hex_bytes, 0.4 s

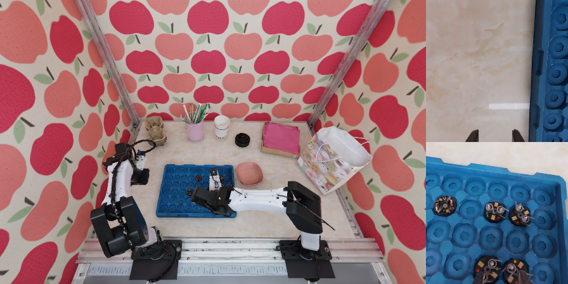R 17 790 367, -2 70 71, 99 -7 10, 26. L -316 761 387, 0 97 24, 100 0 -2, 26. Camera 875, 0 78 63, 100 0 0

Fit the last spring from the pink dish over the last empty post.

86D89473A8B64AA767BB6800800800800800800B82
